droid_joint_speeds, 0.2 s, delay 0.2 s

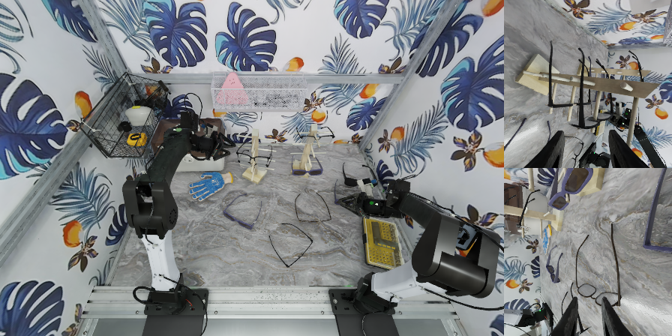R joints -26 91 51 -39 -55 -3, 318 -304 109, 45 69 -56, -6 -61 -79, 25. L joints -3 119 111 -47 52 -35, 494 145 235, 31 -80 -51, 8 -51 86, 47. Camera -53 61 794, 62 0 -78, 0 -100 0

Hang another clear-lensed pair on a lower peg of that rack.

[0.00, 0.10, -0.04, 0.09, 0.01, -0.03, 0.73, 0.00, 0.00, 0.00, 0.00, 0.00, 0.00, 0.49]
